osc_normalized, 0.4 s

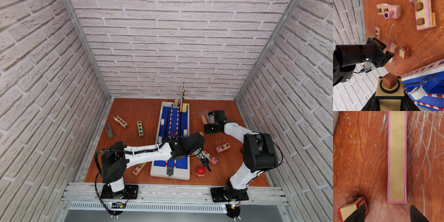R 397 -252 54, 45 12 -88, 17 -98 -5, 56. L 231 -131 193, 57 -56 -61, -22 61 -76, 31. Camera -118 50 890, 63 1 -78, 2 -100 1

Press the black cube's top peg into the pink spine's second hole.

[0.009, 0.001, -0.021, 0.002, 0.002, 0.002, -0.22, 0.000, 0.000, 0.000, 0.000, 0.000, 0.000, 1.00]
